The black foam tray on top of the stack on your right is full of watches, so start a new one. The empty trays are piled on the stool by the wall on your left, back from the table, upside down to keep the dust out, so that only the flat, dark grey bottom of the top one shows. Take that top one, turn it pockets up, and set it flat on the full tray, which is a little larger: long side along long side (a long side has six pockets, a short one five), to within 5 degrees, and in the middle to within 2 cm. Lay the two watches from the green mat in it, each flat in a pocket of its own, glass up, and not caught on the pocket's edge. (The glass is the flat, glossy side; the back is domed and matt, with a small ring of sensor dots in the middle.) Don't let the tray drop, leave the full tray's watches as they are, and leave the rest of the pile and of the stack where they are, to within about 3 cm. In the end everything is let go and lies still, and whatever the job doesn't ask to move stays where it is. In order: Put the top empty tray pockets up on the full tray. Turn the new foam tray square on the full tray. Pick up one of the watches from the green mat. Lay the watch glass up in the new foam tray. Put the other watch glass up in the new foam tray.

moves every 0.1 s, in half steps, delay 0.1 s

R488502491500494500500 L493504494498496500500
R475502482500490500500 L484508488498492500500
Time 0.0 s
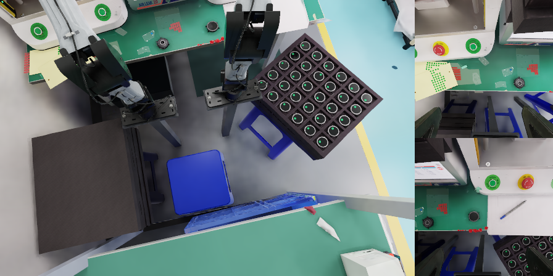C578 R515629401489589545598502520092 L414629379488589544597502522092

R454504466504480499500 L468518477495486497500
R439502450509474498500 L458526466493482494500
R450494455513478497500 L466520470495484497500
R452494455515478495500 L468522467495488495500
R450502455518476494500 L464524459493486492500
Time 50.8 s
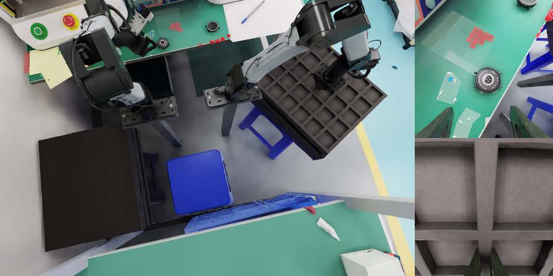C578 R609725346498600499567501426012 L444688380545577545571499430065

R504494499
R504494499
R504494499
R504494499
R504494499
R504496499
R502496500
R502496500
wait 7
R500500502 L516514491494506499500
R500504502500500502490 L530528482488512497500
R497510503 L547550483486512497500
R497518503 L552568485484512497500
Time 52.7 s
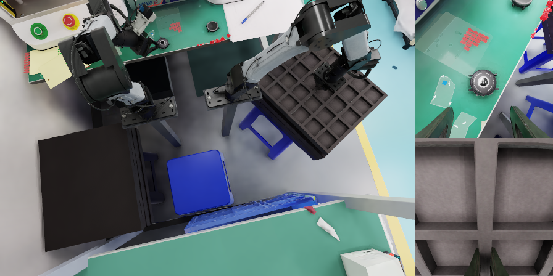C578 R610725346499600500567501426012 L448691379548578541567498426065

R495526503 L538560506490502498500
R495532503 L520544523496492501500
R493532503 L509534523498488502500
R491532502499498504490 L510534510494490501500
R491532502499498506490 L507534506492490500500
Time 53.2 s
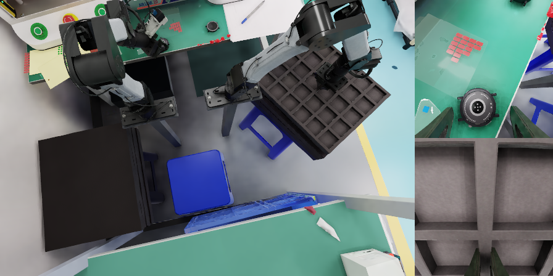C578 R612725346501600500567499426012 L453698384548577542566500425065

R487532501499498506490 L505528507494492499500
R484532501498498508490 L501520506496492499500
R483532502498498508490 L499514504496492499500
R484532501498498510490 L498510500496494501500
R484528501498498508490 L499512496496496501500
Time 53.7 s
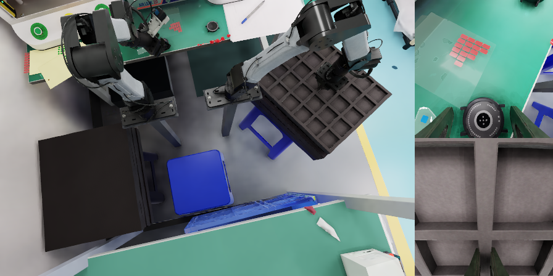C578 R611727346501600500567500426012 L454700387547577544568501427065

R490516500499498504518 L499512496
R496504499500498502518 L499512494
R506490501500500498514 L499512494
R514478503501500494500 L499512494
R502452511501496494500 L501508496496498499470
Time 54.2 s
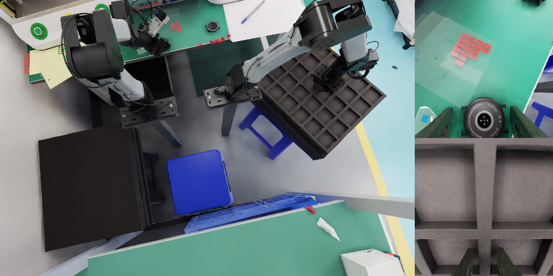C578 R611728346499600499567500426028 L454701387546577544569500427065

R490428518501494494500 L500502500498498500470
R471420531505492495500 L496480511506498501485
R453426537509492498500 L493464521512498503491
R426446537510492508500 L491446531518498502491
R435468527508494510500 L491448531518498502491
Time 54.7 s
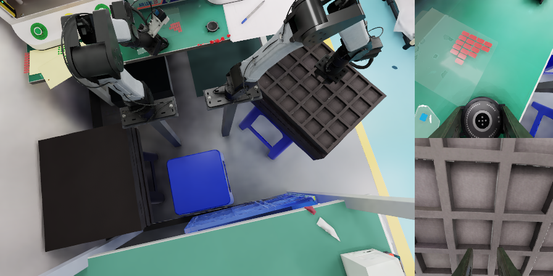C578 R606717352500600502572501430028 L453699387545577546569502428045

R438470530510496508500 L491442525514500501490
R431464534514496509500 L490438516508500502490
R421458544516494510500 L490430518510500502490
R439464536515496507500 L491438523514500501490
R437466536515496507500 L495456513504500499490
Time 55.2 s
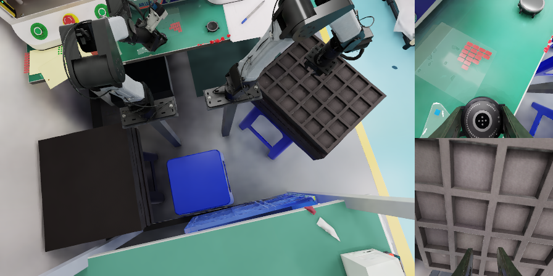C578 R594711360494599508575510435028 L453692388545576547569503428045

R427468535516496510500 L498472498493498494490
R415462541518494512500 L501474494491496492490
R436468533514496509500 L499474504497498493490
R436470531514498509500 L502472511496492489490
R425470533516496512500 L503470513493488484490
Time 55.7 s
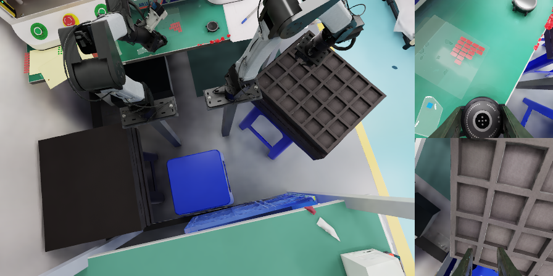C578 R584706367489598516577519440028 L454693384546579540570494429045

R410466538517494514500 L508472512488484481490
R432472530516496510500 L506476511491486484490
R431472528516496510508 L508476512490484481490
R422472528515496514508 L510476510488484479490
R409466534519494514500 L512476511485482476490
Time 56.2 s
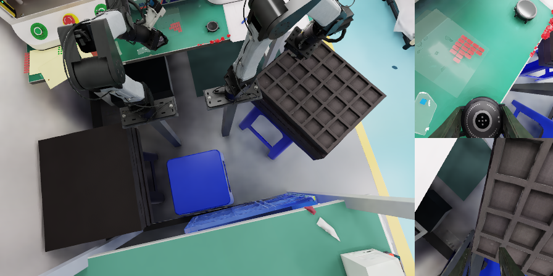C578 R571701374482595524579528446036 L455692383549579536576482438045

R429472526516496512500 L510476512490486481490
R427474523515496514505 L510474512488484481490
R419474523515494516505 L512474513488484481490
R404470526519492518500 L512474513484482478490
R426476521515496514500 L510476512490486481490
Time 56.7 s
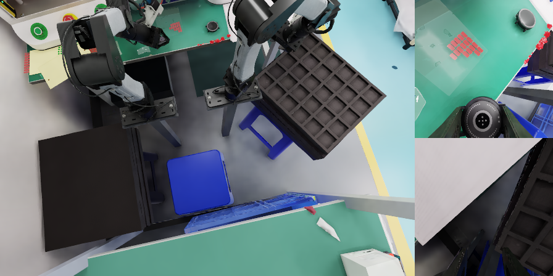C578 R557695380474591531581538455040 L456691383552579533580468449045

R422478518515496517506 L510476512488484481490
R415478516514494519506 L512474513486484479490
R402476518516490522500 L512474511484482478490
R422480512515494517500 L510474512490486481490
R418484509512494521506 L512474513488484481490
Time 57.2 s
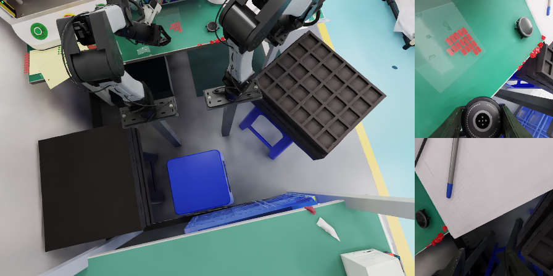C578 R543691386465586537580548465045 L458691382556577529581455462045

R410486507511492523506 L512474513486484479490
R398484509513488525500 L512474511484482478490
R421486504511494523500 L510474512488486481490
R423486506513492523506 L510472512486484481490
R415486506515490526506 L512472513484482478490
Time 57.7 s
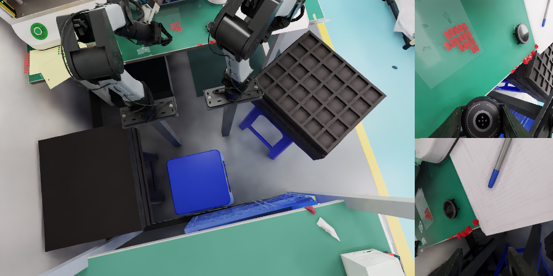C578 R528689388452579539577559475054 L460690382560575526580445476045

R401486505516486528500 L514472513483480476490
R399482503518486532507 L514472511479480475490
R400478501517486534507 L514470511477478475490
R411478497514488532500 L512470513481480475490
R411474495515484534500 L514468513479478475490
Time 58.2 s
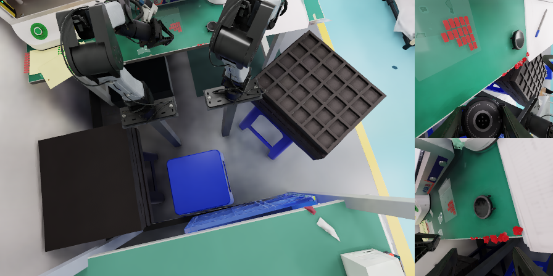C578 R511686391437566541570571493062 L462689382565572523575434496045

R408472490515482534500 L514468511477478473490
R423476487510484531500 L512468513481480475490
R422470481509482533500 L512468513477480475490
R420466481511480533500 L512466513475476472490
R434472475508484530500 L509468514480480477490
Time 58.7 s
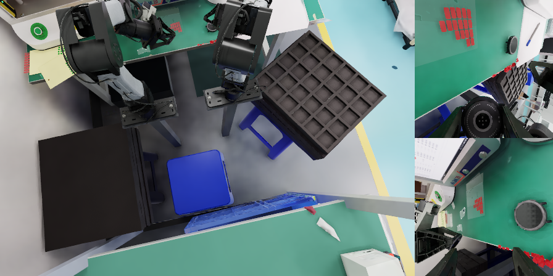C578 R495681393423550539558580513062 L464687381571567521565426516045

R435468470505480532500 L509468514477478475490
R430464466507474532500 L509466514473476472490
R443472469505480526500 L507468514480482477490
R448466466504480528500 L505466513477480475490
R448460466506476528500 L505464515473476474490
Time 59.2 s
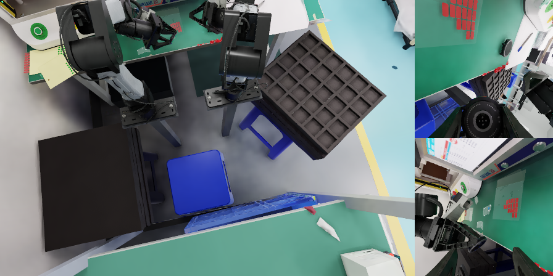C578 R484674391411534532543585530062 L466686381576562519554424536045

R457458470506478528500 L504462517468472469490
R473462476503482525500 L504460517464470468490
R486478479496490518500 L504460517462470465490
R491492477494494511500 L504458517462470465490
R494500478494496507500 L500458518462470465490
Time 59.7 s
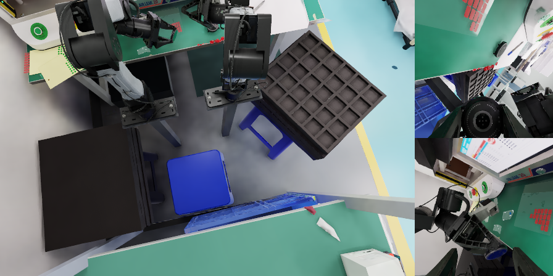C578 R478667390406521525530587539062 L467683382582554519533428561045

R496504481495496505500 L497456522462470465490
R498504481497496503500 L493456525462470465490
R498504483 L490456528462470465490
R499504485 L483456531464470466490
R500502492 L481458533468472469490
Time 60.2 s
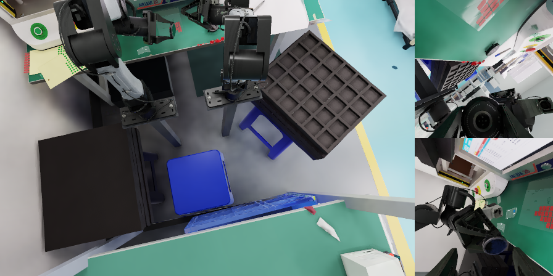C578 R478667388405519524527588538062 L466679384586545523509443582045

R499502496 L481460531473478472490
L483464529479482475490
L484466527484484478490
L482468525486484481490
L482468525487486483490
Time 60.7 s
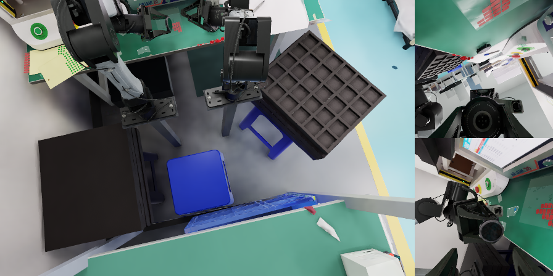C578 R478667388405519523527589538062 L463677388588539526492457590045

L485470523489488483490
L489470520489488483490
L492470517487488483490
L493472513491492486490
L493474513496494489490
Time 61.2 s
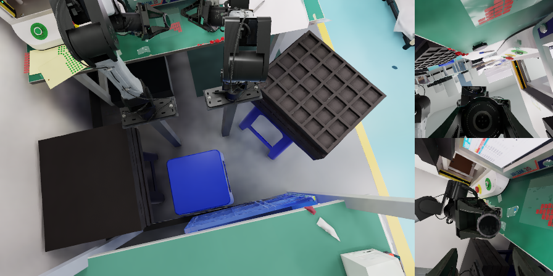C578 R478667388405519523527588538062 L462675389589536528484467593045

L491474514502496492490
L491476514504496493490
L491476514506496493490
L493478513504498493490
L496482509503498495490
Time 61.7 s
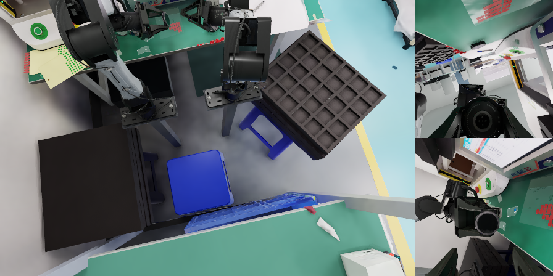C578 R478667388405519523527588538062 L462674390589535529482467593045

L499488506
L498494502
hold
hold
hold
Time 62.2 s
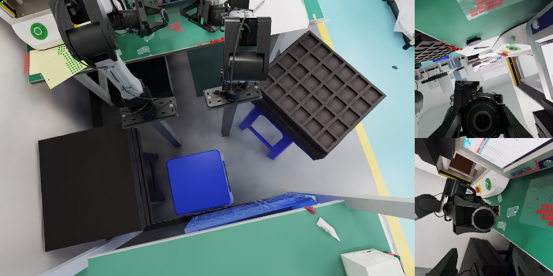C578 R478667388405519523527588538062 L461672391590533530481467592045

hold
R490510488496496501500
R481518475492492500500
R461530471486488499500
R446534476482486498500
R440530501482496498500
R444526525480508496500
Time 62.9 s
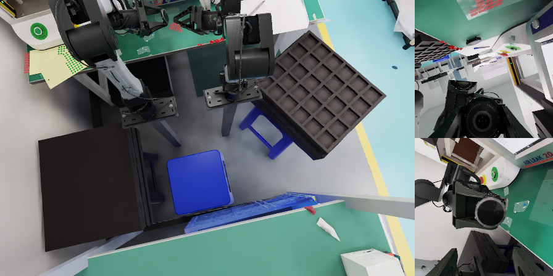C578 R468670383402518512521586546062 L461672391590533530481467593045

R459516540480518496500
R471512547480524496500
R479512542484522497500
R480512537486518497500
R487508534490516498500
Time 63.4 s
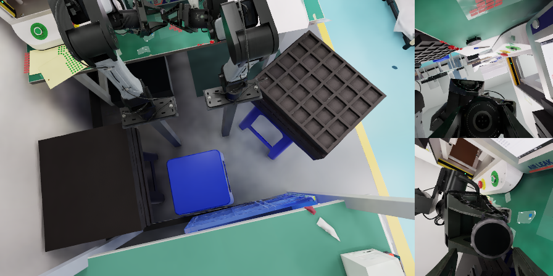C578 R460671387403519517524588542062 L461672391590533530481467593045

R493500533494516501500
R498498530496514501500
R501502525494510499500
R500506518494508499500
R501504516496506499500
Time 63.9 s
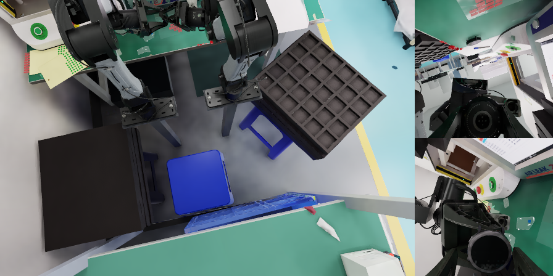C578 R459670390404518521525588541062 L461672391590533530481467593045

R501504516496506499500
R501504515494506499500
R499500512496504499472
R500496510500504500472
R498494510500502500487
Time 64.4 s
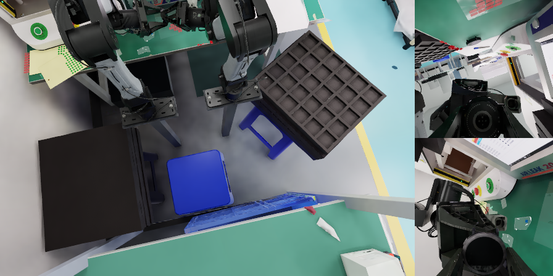C578 R459671390404519522526588538045 L461672391589533530481467593045

R500496510500502500490
R500496510500502500490
R500496508500502500490
R501498506
R501498506
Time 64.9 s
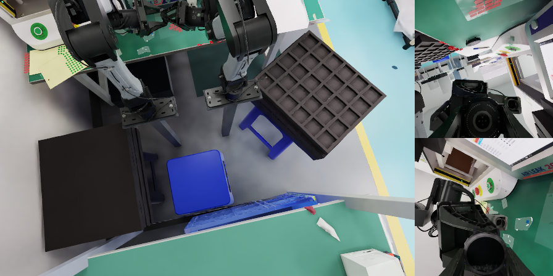C578 R459671391404519522526588538045 L461672391589533530481467592045

R501498506 L500500502500500500522
R501496506 L497500505502500500522
R515482516506508501490 L471494518504494501513
R530470523512510503490 L447490529504488501500
R554466524514512503490 L426490521504488501500
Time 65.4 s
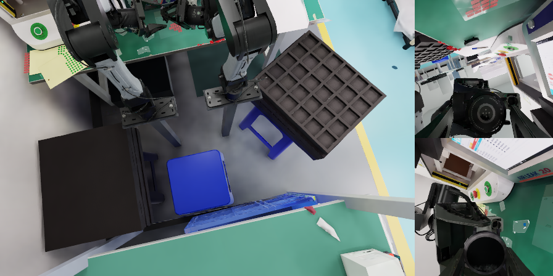C578 R461671394406520527529589536045 L457670393588533534478465591065

R568464519512510501490 L420498503500492500500
R574486510507510495490 L428498484
R571498505508510491490 L436498476513506507500
R549498500512504492490 L457502481516510510500
R550500505512508490490 L478510481516514510500
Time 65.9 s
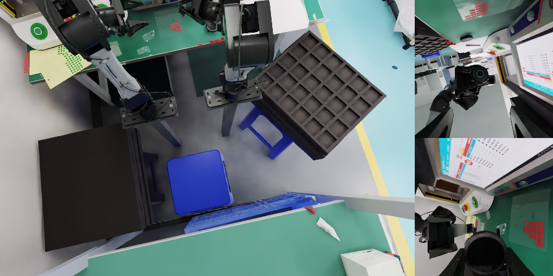C578 R477672400413527541539589525045 L443665390588531537472471591065

R558504508509514488490 L496508471510518508500
R558504508509514486490 L500508469505516505500
R563504512510516484490 L498514483505512505500
R570506515511520480490 L495518493501508504500
R566504514511518480490 L497518495498506502500
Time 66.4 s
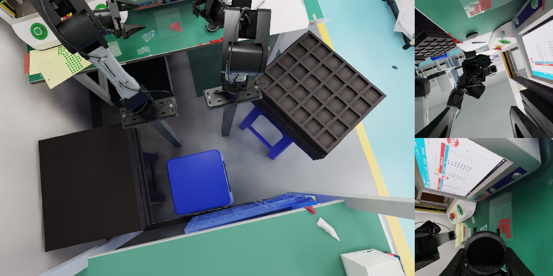C578 R490677402423537551550586512045 L444664385589531532479464591065

R569502511509518479490 L497516497494504501500
R576502508507520477490 L497516497494504501500
R570500507509518477490 L497516497492502500500
R572498505509518475490 L497514497494502499500
R578500500505518477490 L498508498
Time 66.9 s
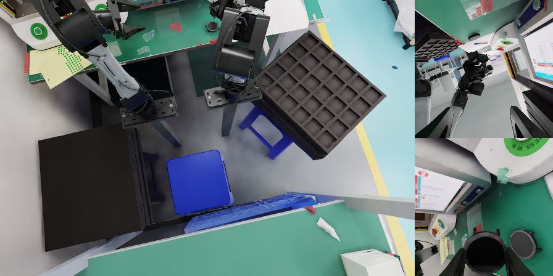C578 R505681404438549561561579498045 L444665385590532530481466592065

R576498500503518476490 L498504500
R577496496503516476490
R579498493501518476490
R578498490501516476490
R577498486499516475490
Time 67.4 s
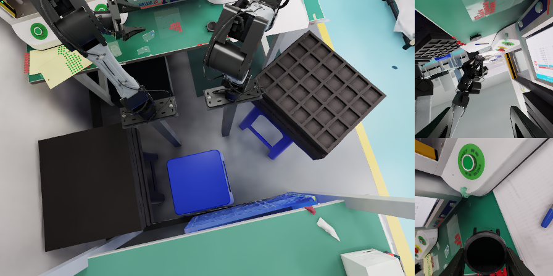C578 R523683402457561566568570480045 L443666385590532530481466592065

R580498480497516475490
R580500478495516474490
R579504474495514476490
R576510469491512477490
R575516465488512481490
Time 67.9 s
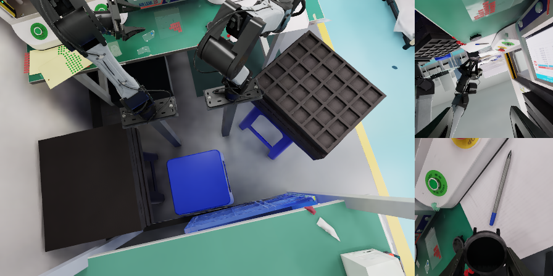C578 R540685396476572566572558462045 L443666385590532530481466592065

R550510476493506484490
R549516474493506486490
R552522466488506487490
R562530458484510488490
R541520472490504490490
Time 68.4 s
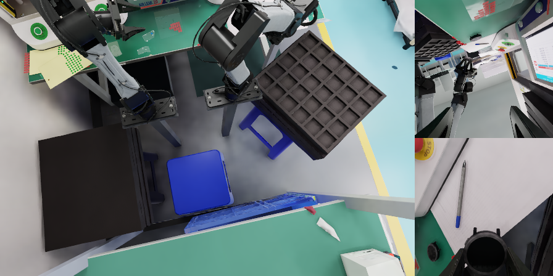C578 R552690389489580559571547448045 L443666385590532530481466592065

R541524472488502489490
R546532467486502491490
R556542457484506490490
R537528469490502492490
R539528472490500490490
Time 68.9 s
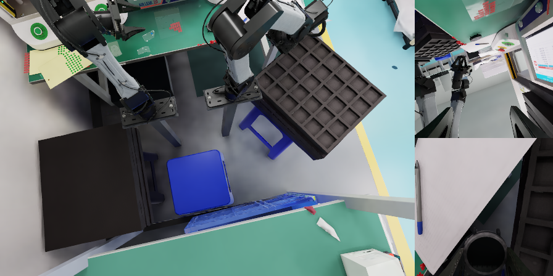C578 R562697381497587549569537438045 L443666385590532530481466592065

R547534471488500489490
R557548463484504490490
R536534473490500492490
R536534473490500492490
R545538473490500490490
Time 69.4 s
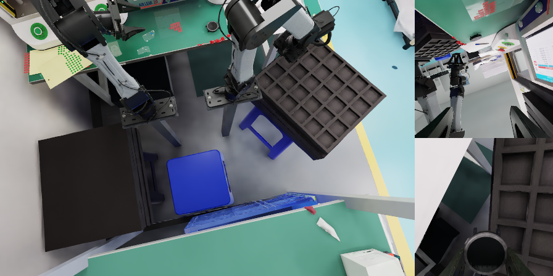C578 R571705376503592540569527432045 L443666385590532530481466592065

R553552464486504491490
R535536473489500494490
R535538471487500493490
R543540470488500491490
R544548467486502491490
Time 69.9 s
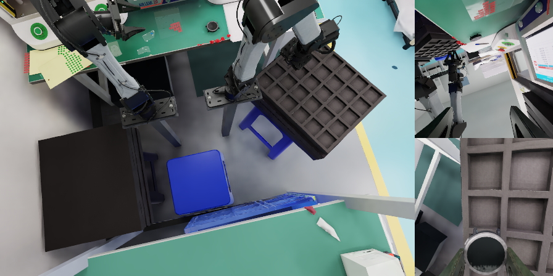C578 R581714370510595530567516427045 L443666385590532530481466592065

R529538471487500493490
R523532478490498492490
R524528485492498490490
R521526486494498490490
R514524485495498493490
